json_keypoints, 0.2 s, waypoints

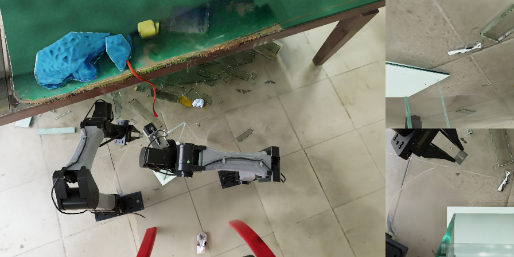R 150 44 329, 40 37 -84, 36 -90 -23, 6. L 272 131 150, -8 -55 -83, 93 -33 13, 21. Camera -1 -48 1160, 23 -6 -97, -24 -97 0
{"right": {"points": [101.4, 0.0, 429.0, 145.1, 56.3, 331.6, 154.6, 32.5, 325.6]}, "left": {"points": [281.4, 197.0, 249.9, 291.6, 124.1, 153.0, 252.9, 137.8, 147.4]}}

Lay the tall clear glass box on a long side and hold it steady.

{"right": {"points": [116.5, -24.0, 441.8, 155.9, 53.7, 358.7, 163.4, 37.5, 349.5]}, "left": {"points": [281.4, 197.0, 249.9, 289.6, 124.8, 152.7, 254.9, 137.1, 147.7]}}
